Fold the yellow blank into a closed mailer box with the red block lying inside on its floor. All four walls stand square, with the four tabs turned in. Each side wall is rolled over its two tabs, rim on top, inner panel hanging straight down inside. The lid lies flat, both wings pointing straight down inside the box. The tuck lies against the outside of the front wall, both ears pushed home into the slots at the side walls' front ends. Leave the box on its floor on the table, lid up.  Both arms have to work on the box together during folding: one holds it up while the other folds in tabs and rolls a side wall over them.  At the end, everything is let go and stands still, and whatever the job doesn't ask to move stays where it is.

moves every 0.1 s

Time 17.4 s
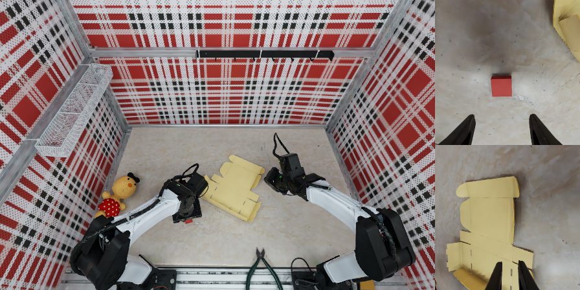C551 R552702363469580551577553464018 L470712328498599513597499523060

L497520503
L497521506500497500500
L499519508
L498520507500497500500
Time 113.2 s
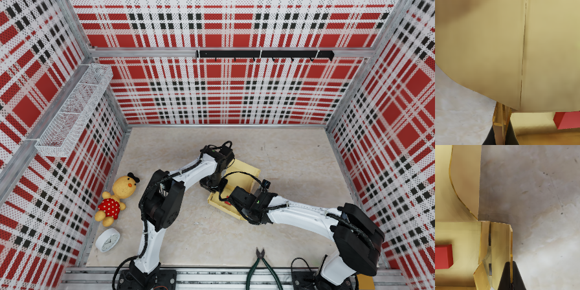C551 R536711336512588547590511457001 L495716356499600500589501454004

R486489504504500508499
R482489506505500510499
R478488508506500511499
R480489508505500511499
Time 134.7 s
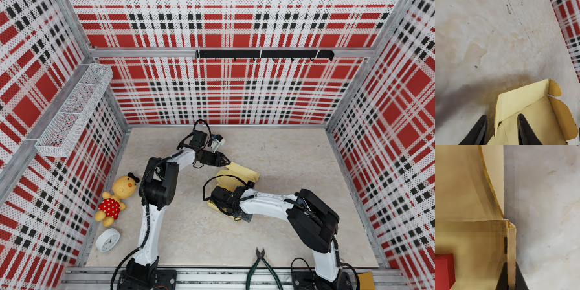C551 R528723339525591535589493454004 L512715394582556511553433447034

L505518503
L503516503
L502516504
L502516503
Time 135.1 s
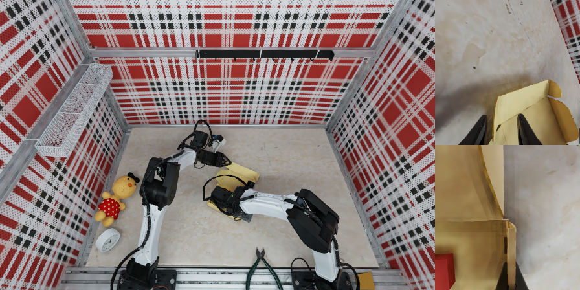C551 R528723339525591535589493454004 L513715394582556512553433447034

L502516503499498502466
L501515502499499502466
L501509501499499501487
L500504500
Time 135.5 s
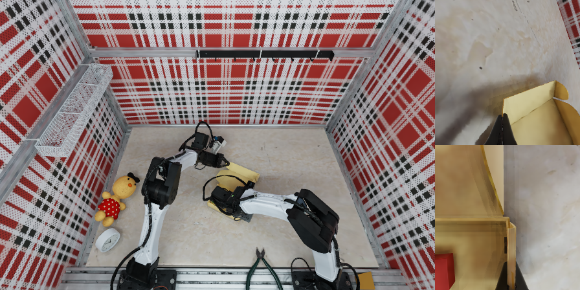C551 R528723339525591534589493454005 L513719394581557512554434448002

hold
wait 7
L500499499504497506499
R500500500501500502496 L501497498509495511499
R500500500501500503496 L500494497513492515499
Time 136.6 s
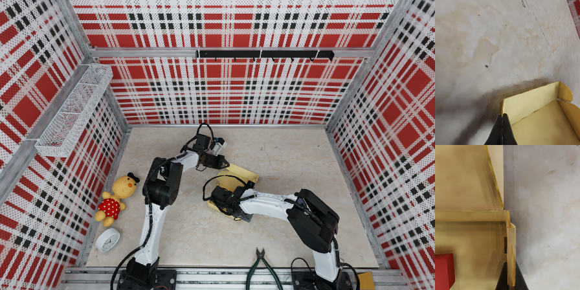C551 R528724338525591534589493455005 L513722394577562516560440447002

R500500500502500504496 L500484497516491516499
R501499500502500504496 L500480497517491517500
R499497500502501504496 L500480499517491517500
R499497501502501503496 L500479499517490517500
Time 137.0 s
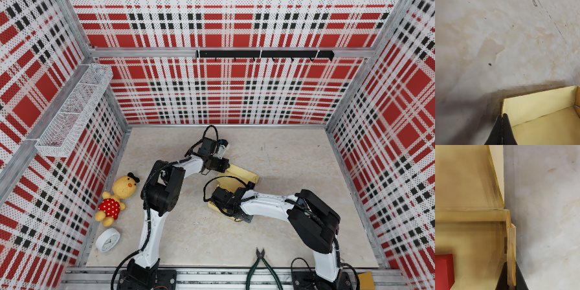C551 R529724338524591535589494455005 L514721393562571532574460445002

R499497501502501503496 L500479499518490517500
R499497501502501503496 L499478499518490516499
R499497501 L499477499518489516500
R498497501 L498477499518489516500
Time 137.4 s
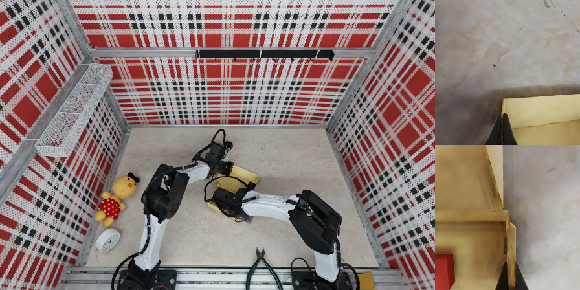C551 R529724338523591535589495455005 L514720392545575549584483448002

R498498501 L497477500518488516499
R498498501 L496477500515491510499
R499498501 L496476500512495504499
R499498501 L495477500508497500499
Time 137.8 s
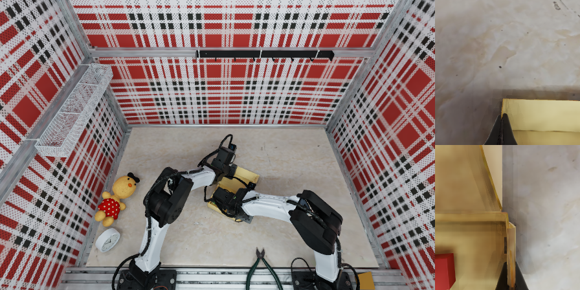C551 R528724338522591536589497455004 L514719392532572561589499454002

L496478501506499499499
L499479500504500499499
R502501500 L500480499504501498499
R502501500 L500480499504501498499
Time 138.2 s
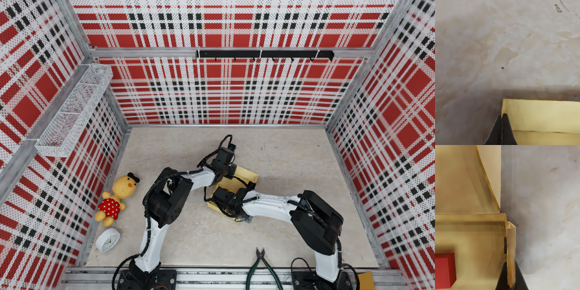C551 R528723338521591536589498455004 L514718392532572562589500454002

R502501500 L500480499504501499499
R502501500 L500482499503501499517
R502501500 L501488500502501499517
R502501500 L500497499500501500513
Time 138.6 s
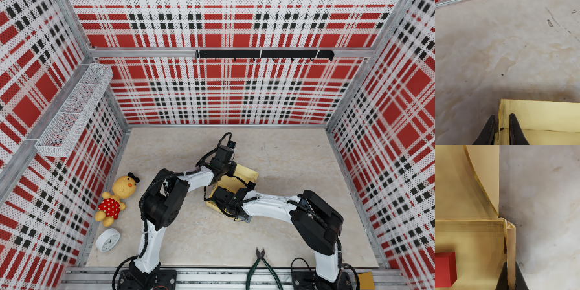C551 R527723339520591537588500453004 L514713392534568564589499454018

R504501498498498497496 L499504499
R504501498498498497496 L499506499
R504501498498498497496 L499505499
R504501498498499497496 L499505500
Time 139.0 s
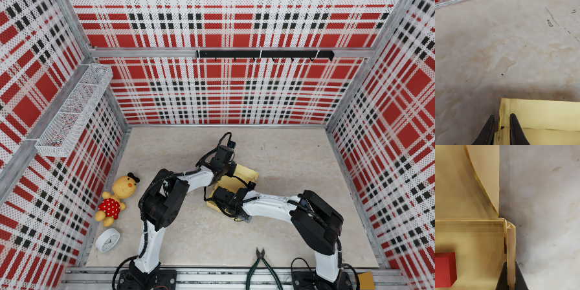C551 R527723339520591537588500453004 L514713392534569564589499454018

R503501498499499498496 L499505500
R502501499 L498493499
L498482498
L498470498
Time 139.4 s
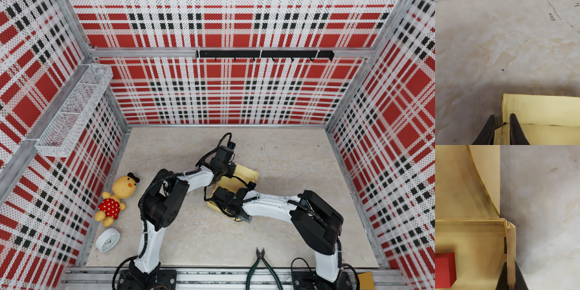C551 R528723338521591536589498454004 L513714390532571562589500454018

L499457500
L501458504504500498500
L503467504504500498500
L498484502496502495528
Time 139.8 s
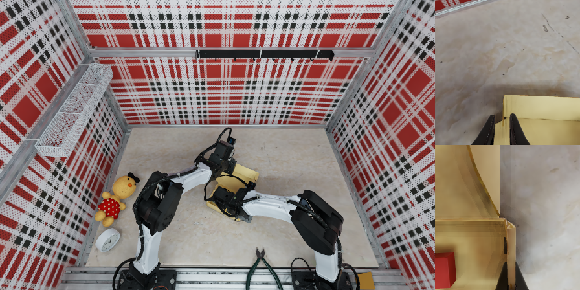C551 R528723338521591537589498454004 L513705390533571563589499454025

L493493500488504491528
L490493500483505486515
L487493501481505484500
L490496497479505483500
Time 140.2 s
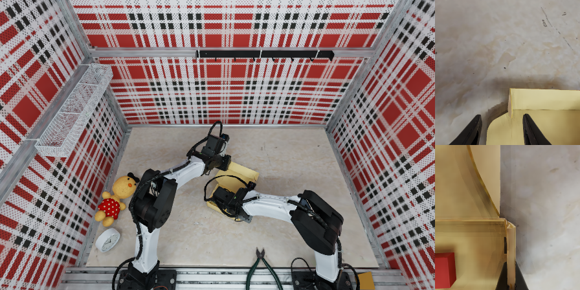C551 R528723338521591536589498454004 L508704391542575551586483453046

L494500493477507482500
L495504491476508482500
L494510490474508482500
L492513489473508483500
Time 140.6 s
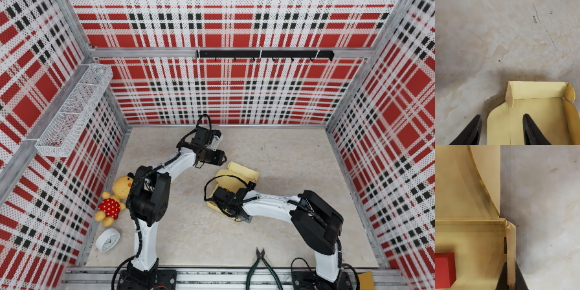C551 R528723338521591537589498454004 L504703391557575533580460454046

L493512488473508483500
L498508489480507487500
L498506488481507488500
L498504488483507488500
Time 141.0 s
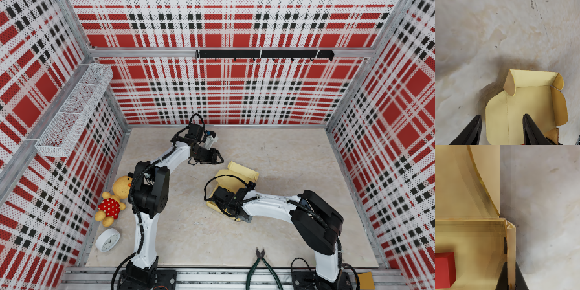C551 R528723338521591537589498454004 L502705389567573516572443461046

L497504492483506488500
L493506492483506488500
L493506492483506488500
L494506491483506488500
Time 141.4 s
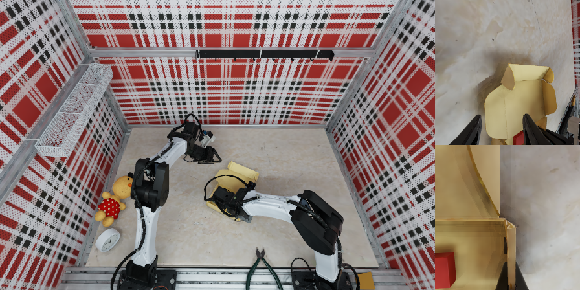C551 R528723338521591537589498454004 L499706389574568504565431467046

L496505491485505490500
L499503491489504492500
L501502492493503494500
L502501494495502496500
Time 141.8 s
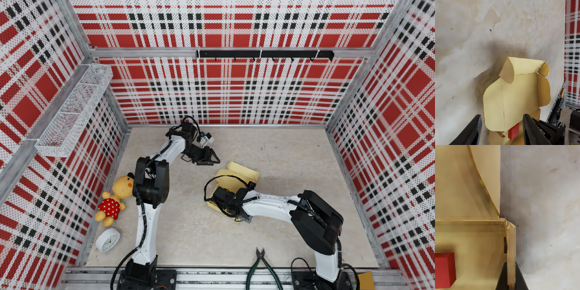C551 R528723338521591537589498454004 L498706388577564497560426471046

L501502497496501496500
L501502498497501497500
L500503499497501497500
L500503500
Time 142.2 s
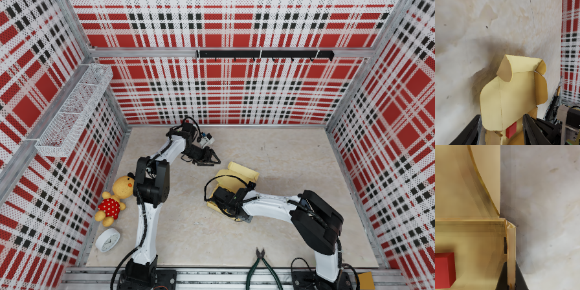C551 R528723338521591537589498454004 L499707387578562494558424472046

hold
hold
hold
hold
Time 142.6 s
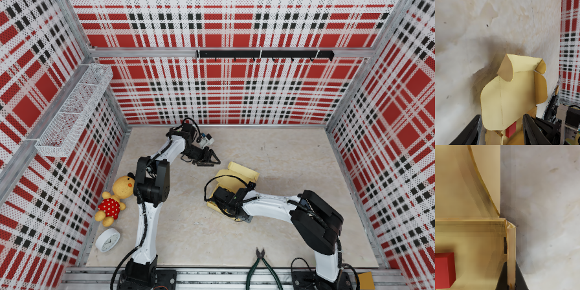C551 R528723338521591536589498454004 L499707387579561493557423473046

L498503498496501499510
L497508495491501498510
L495513492487502497506
L494516487484502497500
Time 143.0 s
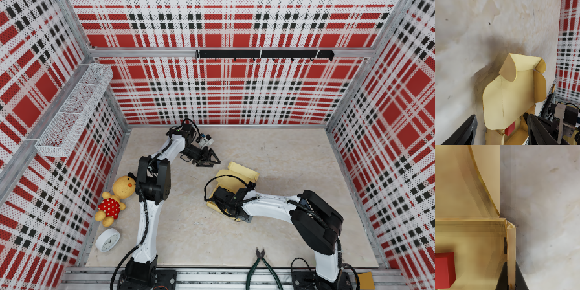C551 R528723338521591536589498454004 L498709387580559489556420477056

L496511488487502498500
L498504489492502499500
L500499492496501499500
L501497495
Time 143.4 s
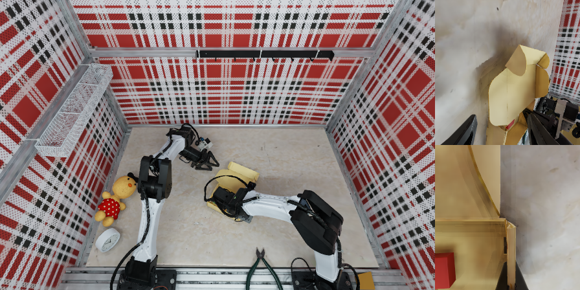C551 R528723338521591536589498454004 L497711385581557483554418483056

L507503495
L513507494
L516510493
L513507495
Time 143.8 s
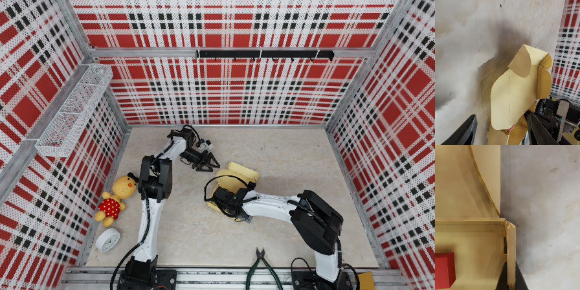C551 R528723338521591536589498454004 L498714384581556483554417485056

L514504496
L512503498
L512504497
L511503498
